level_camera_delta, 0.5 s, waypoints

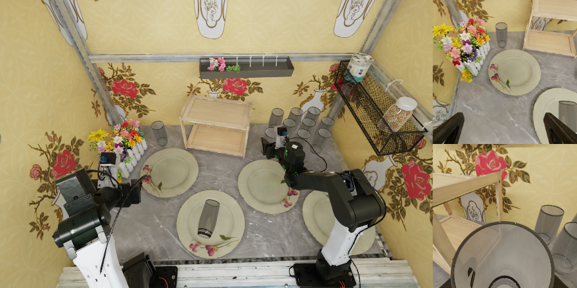R 227 721 628, -28 15 95, 96 2 28, 64. L -282 567 323, 1 61 79, 100 0 -1, 90. Camera 887, -1 77 64, 100 1 0

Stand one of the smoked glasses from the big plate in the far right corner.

R560526546495523498459 L500500500500500500501
